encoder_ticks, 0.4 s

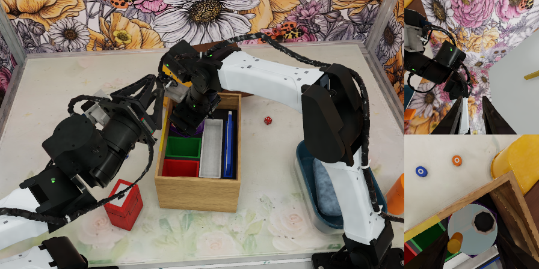R joints 45 122 105 -54 3 -9, 357 37 108, 27 19 -94, 79 -61 10, 76. L joints -52 42 29 22 -21 -105, 234 102 348, 85 -51 15, 4 34 94, 32. Camera -240 47 813, 61 -4 -79, -6 -100 0
2556,3432,3245,1438,2081,1946,76,1451,2522,2378,2301,1808,859,32

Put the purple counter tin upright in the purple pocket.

2527,3357,3080,1644,1986,1946,35,1451,2522,2378,2301,1808,859,33
